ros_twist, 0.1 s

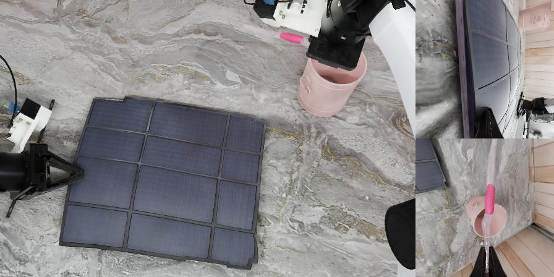R 452 -236 226, 37 -9 -93, 87 -33 38, 5. L 332 142 36, 16 -85 -49, -10 -51 85, 0. Camera -5 -2 848, 44 -8 -90, -4 -100 7

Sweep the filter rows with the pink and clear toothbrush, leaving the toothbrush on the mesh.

right_twist: {linear: {x: 0.001, y: 0.134, z: -0.035}, angular: {x: 0.33, y: -0.08, z: -0.41}}
right_gripper: {position: 0.000}
left_twist: {linear: {x: 0.000, y: 0.006, z: 0.000}, angular: {x: 0.00, y: 0.00, z: 0.00}}
left_gripper: {position: 0.000}
